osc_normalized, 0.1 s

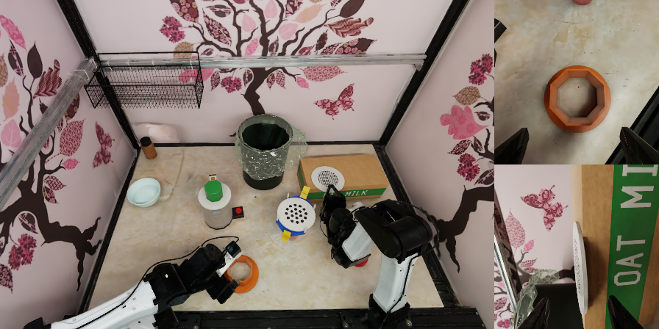R 400 -239 109, 99 -11 -10, -10 2 -99, 54. L 134 126 95, 38 -46 -80, -77 -64 0, 91. Camera -132 62 905, 65 0 -76, -2 -100 -1

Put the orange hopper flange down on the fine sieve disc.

[0.019, 0.000, -0.002, 0.000, 0.000, 0.000, -0.17, 0.000, 0.000, 0.000, 0.000, 0.000, 0.000, -1.00]
